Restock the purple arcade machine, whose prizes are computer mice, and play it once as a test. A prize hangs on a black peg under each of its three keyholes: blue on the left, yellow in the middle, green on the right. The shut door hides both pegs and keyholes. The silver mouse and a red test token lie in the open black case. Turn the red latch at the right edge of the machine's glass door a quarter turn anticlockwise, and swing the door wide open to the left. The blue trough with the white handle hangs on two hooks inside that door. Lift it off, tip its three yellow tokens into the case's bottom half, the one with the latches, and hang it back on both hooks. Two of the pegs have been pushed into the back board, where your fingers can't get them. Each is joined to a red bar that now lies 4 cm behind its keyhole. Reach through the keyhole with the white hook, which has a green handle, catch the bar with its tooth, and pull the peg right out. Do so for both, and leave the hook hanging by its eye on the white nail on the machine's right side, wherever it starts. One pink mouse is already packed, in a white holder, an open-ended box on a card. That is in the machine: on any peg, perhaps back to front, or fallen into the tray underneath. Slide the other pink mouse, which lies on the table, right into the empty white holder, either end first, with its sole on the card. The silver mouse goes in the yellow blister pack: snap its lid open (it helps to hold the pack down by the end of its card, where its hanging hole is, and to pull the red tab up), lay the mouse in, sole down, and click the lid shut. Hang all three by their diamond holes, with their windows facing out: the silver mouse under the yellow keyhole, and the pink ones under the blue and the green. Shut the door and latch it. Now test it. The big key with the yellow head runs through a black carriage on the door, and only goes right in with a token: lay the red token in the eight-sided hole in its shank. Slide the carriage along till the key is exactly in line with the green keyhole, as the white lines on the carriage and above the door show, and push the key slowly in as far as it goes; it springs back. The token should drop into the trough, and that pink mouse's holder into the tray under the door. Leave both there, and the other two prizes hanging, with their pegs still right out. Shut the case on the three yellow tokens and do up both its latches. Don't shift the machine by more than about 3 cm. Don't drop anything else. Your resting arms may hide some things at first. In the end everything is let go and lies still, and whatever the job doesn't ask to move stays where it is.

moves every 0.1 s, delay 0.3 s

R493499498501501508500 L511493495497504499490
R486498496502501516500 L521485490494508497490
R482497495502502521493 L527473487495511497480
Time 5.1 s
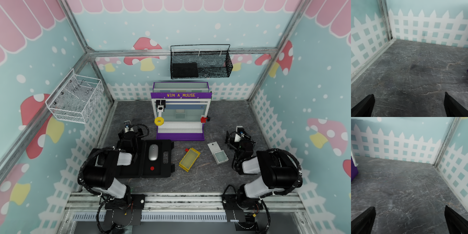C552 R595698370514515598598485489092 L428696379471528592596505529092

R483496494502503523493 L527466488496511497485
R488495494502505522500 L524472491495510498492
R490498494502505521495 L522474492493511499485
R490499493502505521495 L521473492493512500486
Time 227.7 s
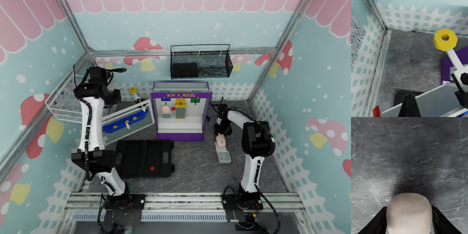C552 R576716372500600501600500500056 L420637386492579561599502510000

hold
R499500500502501501490
R498501499504502502490
R498504492503502502490
R498502487502502502490
R497496486503501502490
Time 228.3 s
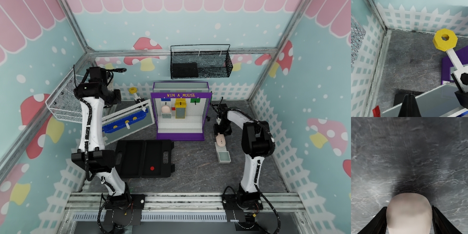C552 R576717372500600502600500499056 L420637386492579561599502510000

R497497481
R497497478
R497498476
R498498475
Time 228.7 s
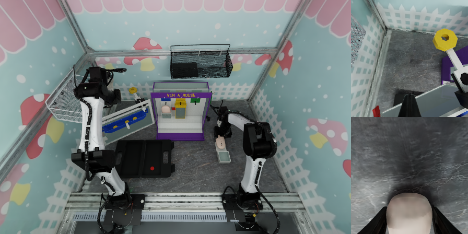C552 R576718368500600505600500497056 L420637386492579561599502510000

R498498475
R498498475
R498499475498500502490
R498499474497500502490
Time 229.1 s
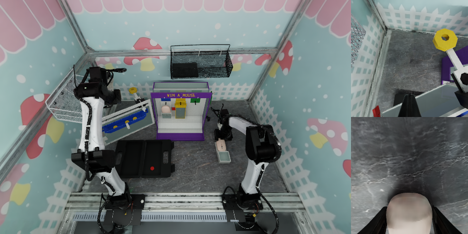C552 R576718363500600506600500497056 L420637386492579561599502510000

R498499474497500502490
R498499473497500501490
R498499471497500501490
R498499472497500501490
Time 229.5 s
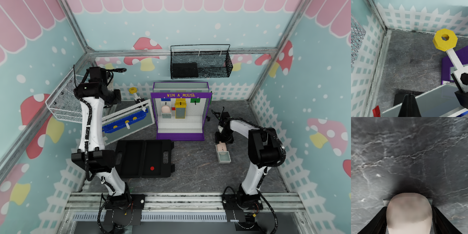C552 R576718358500600506600500497056 L420637386492579561599502510000

R499499474497500501490
R499499479
R499500481497500501490
R499501482497499501490
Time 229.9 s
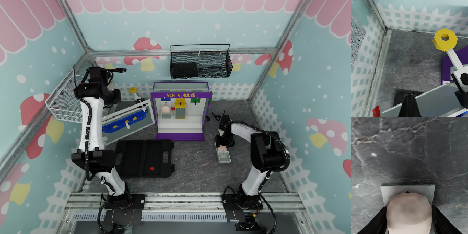C552 R576718353500600505600500497056 L420637386492579561599502510000

R499502481496499501490
R500503480496498500490
R500504479495498500490
R500504480495498500490
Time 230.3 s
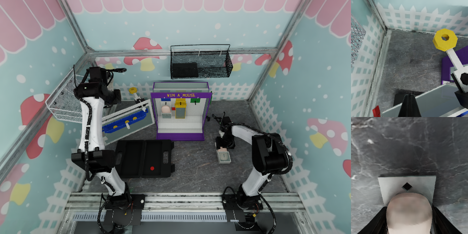C552 R576718350500600505600500497056 L420637386492579561599502510000

R500504482495498500490
R500504483495498500490
R500504483495498500490
R500504483495498500490
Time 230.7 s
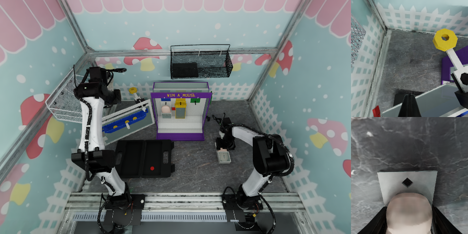C552 R576718349500600506600500497056 L420637386492579561599502510000

R500504483495498500490
R500504483494498500490
R500504483494498500490
R500504483494498500490
R500504483494498500490
R500502484495499500490
R500500484495499500490
R500500484495499500490
R500501485495499501490
R500501486495499501490
R500500486495499500490
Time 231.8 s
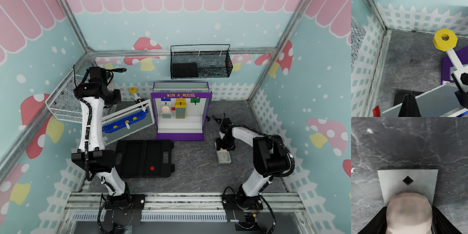C552 R576718348500600506600500498056 L420637386492579561599502510000

R501500487495499500490
R501500488495499500490
R501501490496499500490
R500501492497499500490
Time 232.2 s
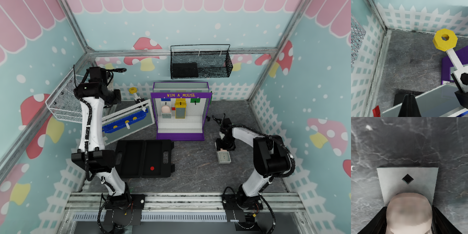C552 R576718347500600505600500498056 L420637386492579561599502510000

R500501493497499500490
R500501494
R500501495
R500501495
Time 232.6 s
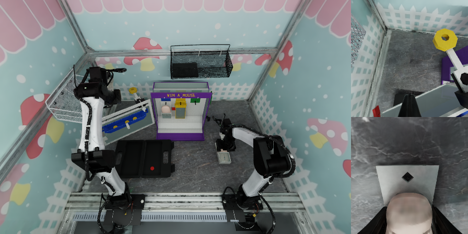C552 R576718346501600504600499498056 L420637386492579561599502510000

R500501495
R500501496498499500533
R500501496498499500533
R499500500500500501523
R498498511504500501500
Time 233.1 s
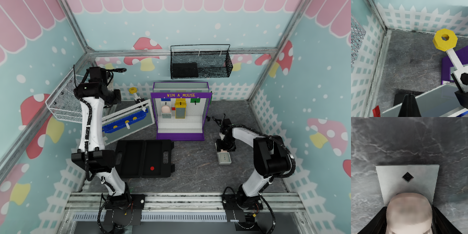C552 R576718344501600501600499498065 L420637386492579561599502510000

R497497515506500501500
R498497515506500501500
R498498507504500501500
R498498498502500501500
